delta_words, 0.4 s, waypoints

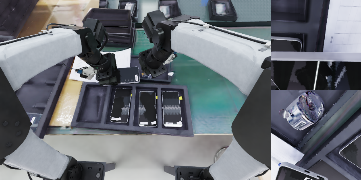R 30 433 321, -28 94 19, 48 31 -82, 11. L -101 454 321, 32 94 15, -9 -13 99, 76. Camera 551, -2 88 48, 100 3 0

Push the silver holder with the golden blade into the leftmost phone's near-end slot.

R down 21 away 1 tipnear 3 tipright 1 close 11 L right 0 tipaway 0 close 16
